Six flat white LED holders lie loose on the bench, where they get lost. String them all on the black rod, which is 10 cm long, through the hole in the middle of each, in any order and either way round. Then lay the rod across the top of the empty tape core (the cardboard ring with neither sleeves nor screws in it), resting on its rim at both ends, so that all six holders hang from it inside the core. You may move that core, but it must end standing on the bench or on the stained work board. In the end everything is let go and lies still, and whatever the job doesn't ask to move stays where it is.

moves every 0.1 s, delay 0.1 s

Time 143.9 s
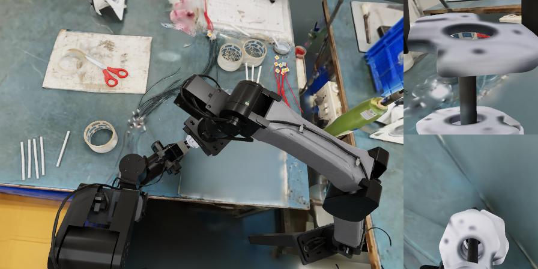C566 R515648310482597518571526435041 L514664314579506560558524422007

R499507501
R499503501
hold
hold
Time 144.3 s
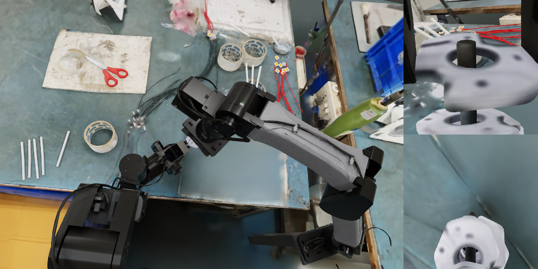C566 R515650310483597517572524434041 L514664314579506560558524422007

hold
R499504502500500499500
R497508503499500498500
R497507503499500498514
R499502502500500499514
R502496500500499500509
R502493500
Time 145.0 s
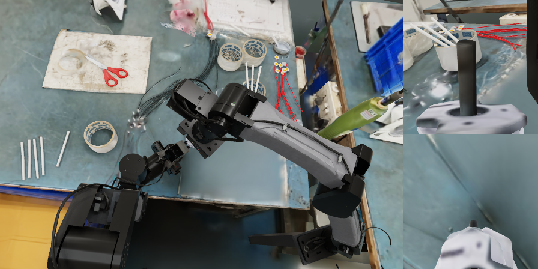C566 R514654311485597517572522434054 L514664314579507560558523422007

R502493500
R502493500
R509491507
R515490515
R526486520
R537482524
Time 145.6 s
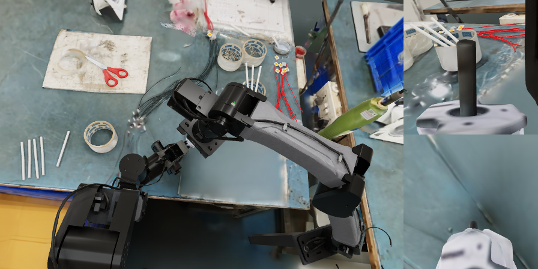C566 R514654312485598516572522435054 L514664314579507560558523422007

R535481520
R535473504502498503500
R534469488502497504500
R529472484502498504500
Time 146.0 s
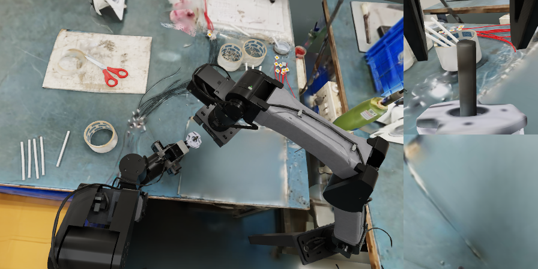C566 R526653317489598515572518433054 L514664314579507560558523422007

R521474488503498505500 L492498501499499505494
R517480490503498504500 L483496502498498509494
R513488493502498503500 L471494503496498516494
R509488496502498503500 L462496503493497521494
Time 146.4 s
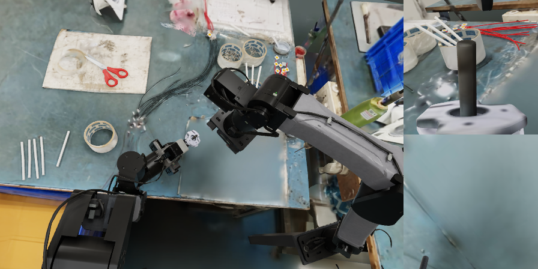C566 R532649312487598515572519433054 L511661315578509562558527423007

R504487500502499503500 L460503502490498525494
R503486500502499503500 L461509501487500526494
R504486500502499503500 L462516497484500527494
R504487500502499503500 L460520494482500527494
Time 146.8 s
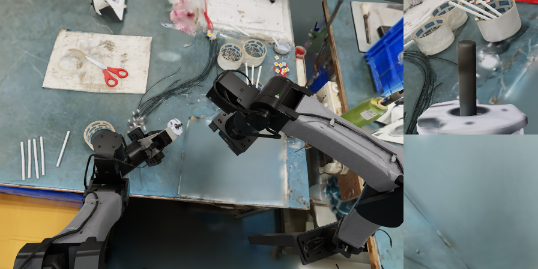C566 R533649312487598515572519434054 L498654319569526567556540427007

R504487500502499503500 L459521492482499527494
R504487500502499503500 L458519492484499527494
R504487500502499503500 L457517491484498527494
R504487500502499503500 L457515491485499527494
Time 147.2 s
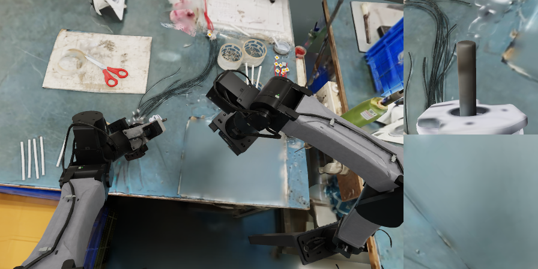C566 R533649312487598515572519434054 L484655321556550566547546425007

R504488500502499503500 L456513491486498527494
R503491500 L456514492486498526494
R502497501 L455518492485498526494
R502501502 L454521493485498526494
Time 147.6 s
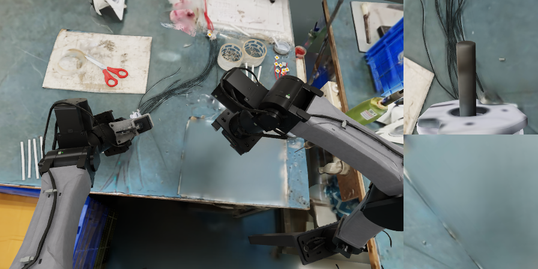C566 R533645311484597517572523435054 L471654322537567564538552424007

R502502502 L454526494484498525494
R502502502 L457529493484497523494
R502502502 L467526493486498518494
R502502502 L472523493487499515494
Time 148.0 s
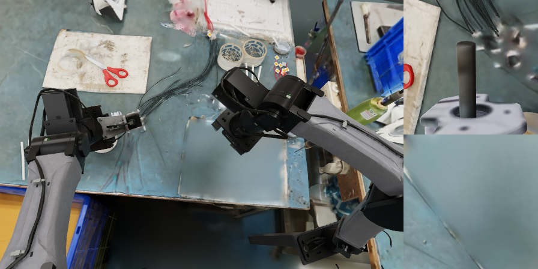C566 R533645311484597517572523435054 L457656323516578560527555421007

R501502501 L475519495489499513494
R501502501 L476518496490499512494
L479517496490499510494
L482517496491499508494
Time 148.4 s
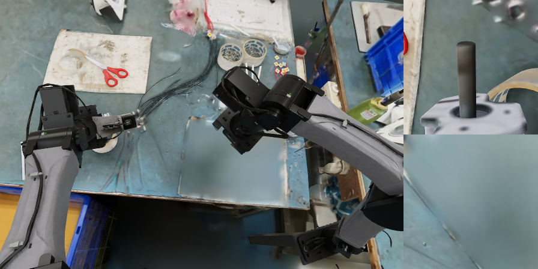C566 R534645312484597516572523435054 L450658323504583556521554419007

L488516496492499505494
L489516495492499504494
L489515496492500504494
L488515497492500504494
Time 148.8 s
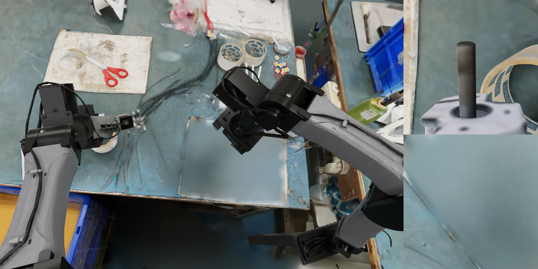C566 R534645312484597516572523435054 L447659323497584554518554418007

L488515497492499504494
L490515496493499503494
L493515496493500502494
L496515496493500500494
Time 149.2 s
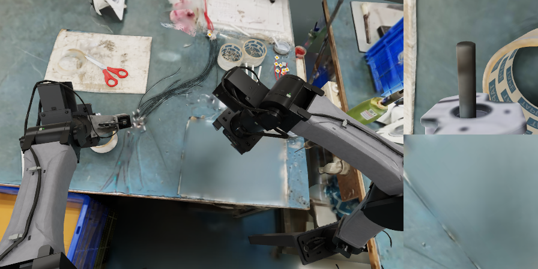C566 R534645312484597516572522435054 L444659323493584553517554417007

L497515496493500499494
L497514496494500499494
L497514496494500499494
L498514496494500499494
L498514496494500499494
L498514496494500499494
L498514496494500499494
L498514496494500499494
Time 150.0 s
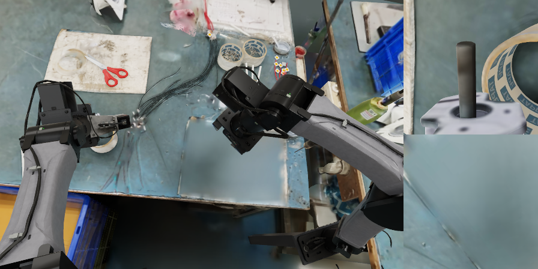C566 R534645312484597516572522435054 L444659323492585553516553417007

L498512496494500499494
L499507497496500499494
L500502498
hold
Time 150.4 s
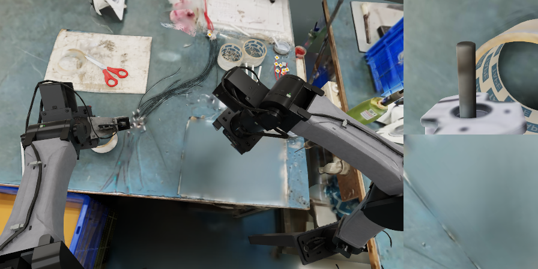C566 R534645312484597516572522435054 L443663322493587549517549415007

hold
hold
L500503500
L500506500498500499494
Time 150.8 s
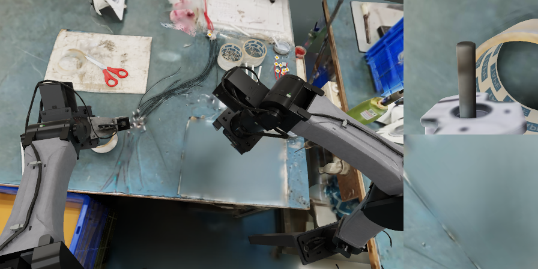C566 R534645312484597516572522435054 L443663322493587548517549414007

L499508499
L500510499
L500510498498500499494
L500510499
L500512498497500499494
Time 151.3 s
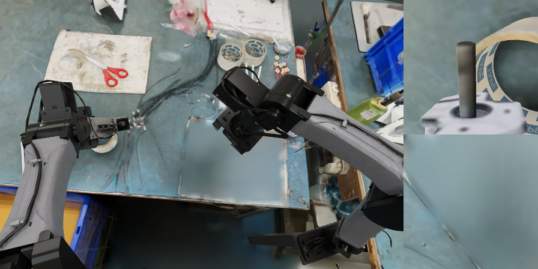C566 R534645312484597516572522435054 L443664322493588547517547414007

L500514498497500499494
L500512498497500499494
L501511498497500499494
L501512498497500499494
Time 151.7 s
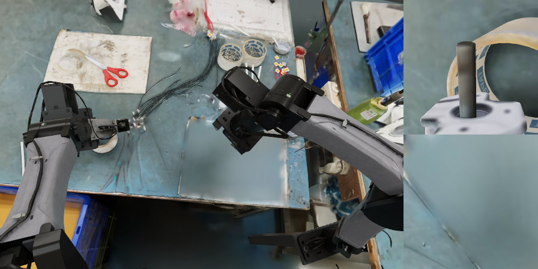C566 R534645312484597516572522435054 L442667321493589545518545413007

L501510498
L501511498
L501511498497500499494
L501511498
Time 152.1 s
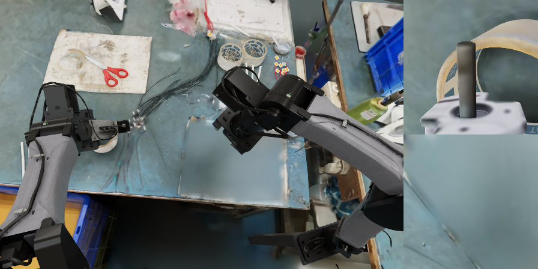C566 R534645312484597516572522435054 L442669321494590543518543412007

L501513498497500499494
L501511498497500499494
L501509498
L501510498
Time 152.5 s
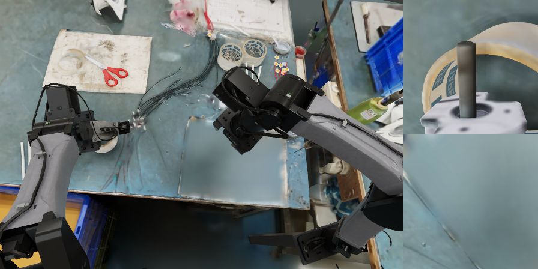C566 R534645312484597516572522435054 L443672321494591541518541411007

L501510498498500499494
L501511498
L501512498497500499494
L501510498
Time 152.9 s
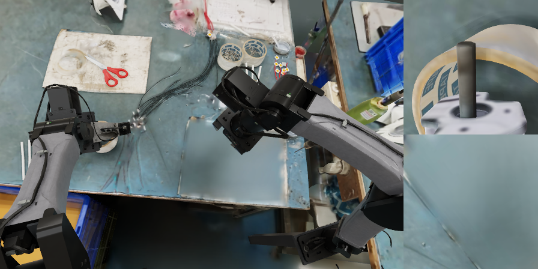C566 R534645312484597516572522435054 L443674321495592539518540410007

L501507498
L501507498
L501507498
L501507498
L501507498
L501507498
L501506498
L500500500500500500494
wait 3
L500500500500500500514
L500500500500500500512
L500500500500500500509
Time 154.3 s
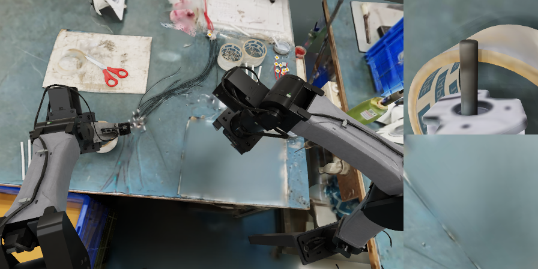C566 R534645312484597516572522435054 L442674321495592539519539410013

hold
hold
hold
L500491496
L499483493
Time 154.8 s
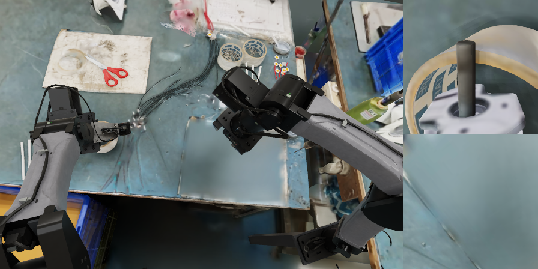C566 R534645312484597516572522435054 L442675321495592539519539410018

L500474489
L500465487502500501500
L501449486507500502500
L502436486511501502500
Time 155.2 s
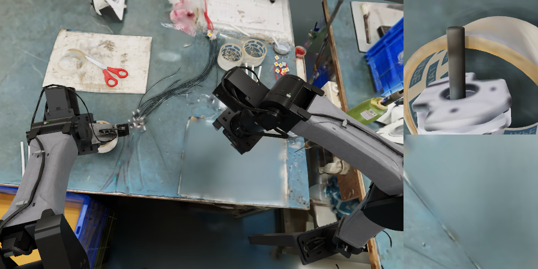C566 R534645312484597516572522435054 L442672319494592538519538409018

L502440486511501502500
L504452486509501502500
L505473489504501500500
L506487491
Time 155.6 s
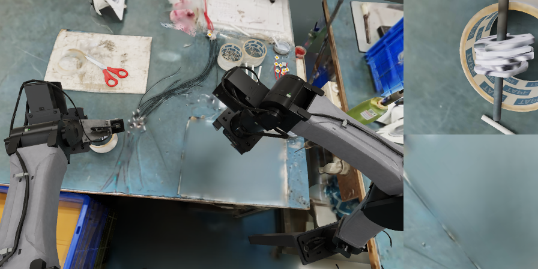C566 R534645312484597516572522435054 L441656317491588547518548414018

L505493492
L505492494
L505492495
L504492495
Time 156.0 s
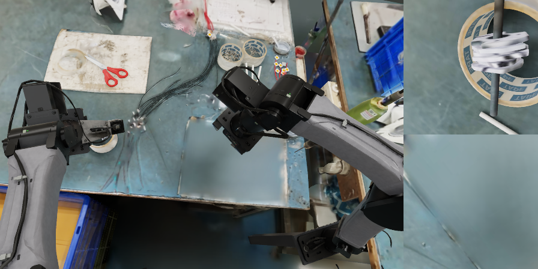C566 R534645312484597516572522435054 L441655315491588546518547414018

L504491495
L505492495
L504491495
L504491495
L504491495
L505491495
L504491495
L504492496
L504492496
L504492496
L504492496
L504492496
L504492496
L504494497
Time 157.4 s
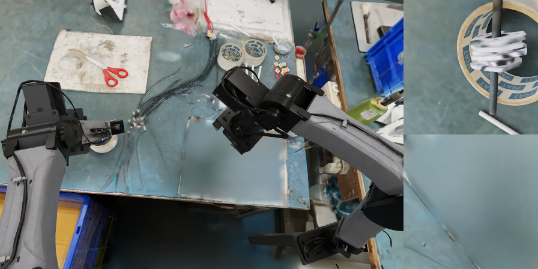C566 R534645312484597516572522435054 L442654315491588547518548414018

L503498497
L503502498
L503503498
L503503498
L502503498
L502503498
L503503498
L503503498
L503503498
L502503498
L502503498
L502503498
L502503498
L502503498
L502502498
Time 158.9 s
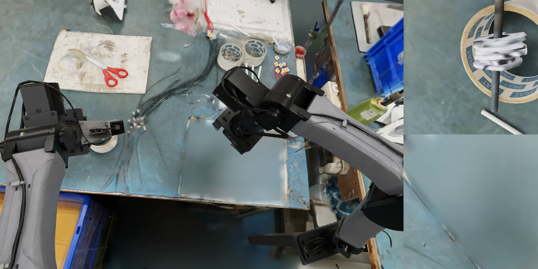C566 R534645312484597516572522435054 L442653315492587548517549414018

done
